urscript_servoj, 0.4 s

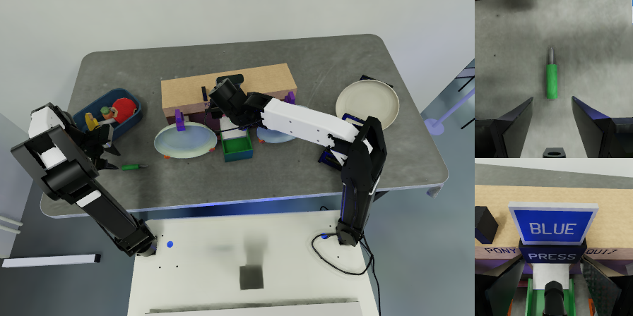R joints 52 107 92 -34 33 31, 384 26 184, 75 10 -65, 13 -99 0, 66. L joints 35 104 76 -72 19 124, 264 416 63, 2 -37 -93, -100 -4 0, 48. Camera -150 31 819, 47 -1 -88, -5 -100 -1
servoj([0.9126, 1.8657, 1.6088, -0.5857, 0.5702, 0.5442]) # right
rq_move(64) # right
servoj([0.6058, 1.8088, 1.3261, -1.2640, 0.3383, 2.1660]) # left
rq_move(117) # left

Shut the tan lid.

servoj([0.9093, 1.8767, 1.6017, -0.5865, 0.5537, 0.5505]) # right
rq_move(76) # right
rq_move(115) # left
